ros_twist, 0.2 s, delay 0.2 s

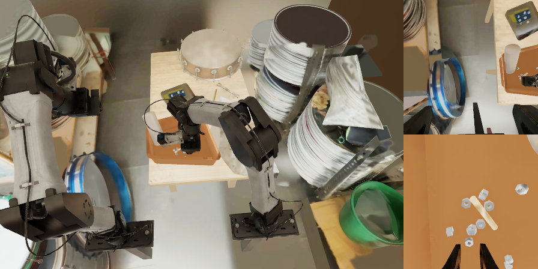R 285 -4 26, 0 11 -99, 100 -1 0, 23. L 277 274 306, 47 -1 -88, 0 -100 2, 92. Camera -174 -29 833, 54 -3 -84, -7 -100 -1

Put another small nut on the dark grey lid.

right_twist: {linear: {x: 0.000, y: 0.002, z: 0.000}, angular: {x: 0.00, y: 0.00, z: 0.00}}
right_gripper: {position: 0.024}
left_twist: {linear: {x: 0.000, y: 0.000, z: 0.000}, angular: {x: 0.00, y: 0.00, z: 0.00}}
left_gripper: {position: 0.092}
